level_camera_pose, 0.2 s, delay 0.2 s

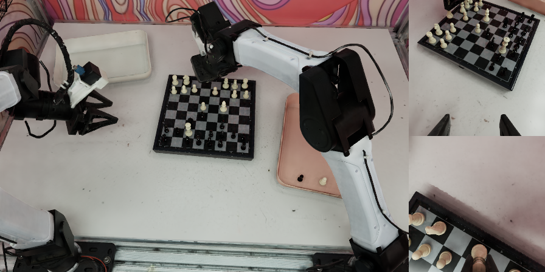R -2 639 601, -21 85 48, 92 1 40, 12. L -224 588 435, 76 58 30, 39 -3 -92, 44. Camera 708, -1 85 53, 100 1 0
R500660400479585548592501540012 L444647359576558530539497408044

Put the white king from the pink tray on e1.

R499661399480586547592500539000 L445644360578554531537499407045
